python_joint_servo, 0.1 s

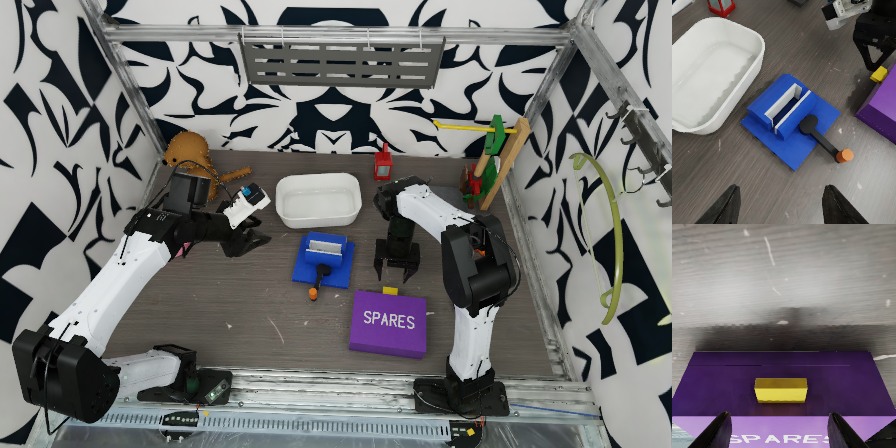R joints 24 112 84 -80 -10 28, 254 -160 86, -34 3 -94, -10 -100 0, 55. L joints -13 69 61 -44 33 33, 280 143 235, 39 -65 -66, -85 -52 1, 50. Camera -169 -36 925, 56 2 -82, 4 -100 0
right.servo_j([0.416, 1.947, 1.467, -1.395, -0.173, 0.484])
right.gripper.move(0.055)
left.servo_j([-0.233, 1.206, 1.069, -0.764, 0.570, 0.572])
left.gripper.move(0.050)

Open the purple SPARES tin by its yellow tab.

right.servo_j([0.432, 1.936, 1.346, -1.265, -0.186, 0.500])
right.gripper.move(0.056)
